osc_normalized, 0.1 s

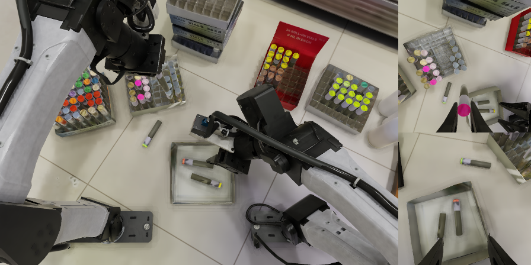R 163 -29 105, 14 59 -79, 96 -27 -4, 50. L 300 93 223, 24 -25 -94, -19 -96 21, 14. Camera 4 1 710, 31 1 -95, 0 -100 -1

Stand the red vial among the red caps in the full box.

[-0.029, 0.000, -0.062, -0.037, 0.011, 0.032, -0.09, 0.011, 0.054, -0.026, 0.038, -0.029, 0.004, 0.85]
